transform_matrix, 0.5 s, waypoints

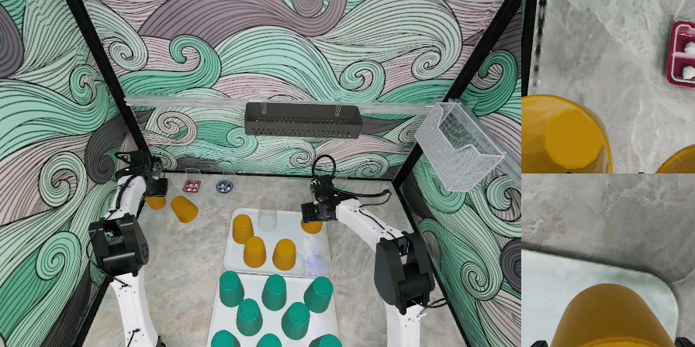R 496 -146 71, 45 8 -89, 17 -98 0, 74. L 557 460 100, 50 8 -87, 7 -100 -5, 35. Camera -46 39 852, 69 3 -72, 5 -100 1
right matrix: 0.875 0.173 0.452 0.496 0.152 -0.985 0.083 -0.146 0.459 -0.004 -0.888 0.071; gripper: 0.074
left matrix: 0.866 0.070 0.495 0.557 0.037 -0.996 0.076 0.460 0.499 -0.048 -0.865 0.100; gripper: 0.035

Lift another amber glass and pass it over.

right matrix: 0.879 0.173 0.445 0.495 0.152 -0.985 0.083 -0.148 0.453 -0.006 -0.892 0.079; gripper: 0.087
left matrix: 0.860 0.070 0.505 0.579 0.037 -0.997 0.073 0.463 0.508 -0.044 -0.860 0.055; gripper: 0.013
